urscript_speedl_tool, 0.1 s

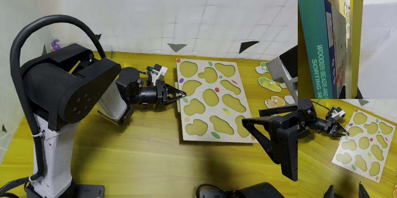R 174 263 89, -24 78 57, 92 0 38, 31. L 100 491 251, 99 11 6, 11 -99 -2, 8. Camera 549, -1 90 44, 100 1 0

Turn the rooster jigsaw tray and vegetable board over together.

speedl(in_tool([0.000, 0.000, 0.000, 0.00, 0.00, 0.00]), a=5) # right
rq_move(168) # right
speedl(in_tool([-0.001, 0.053, -0.003, -0.16, -0.02, -0.01]), a=5) # left
rq_move(243) # left
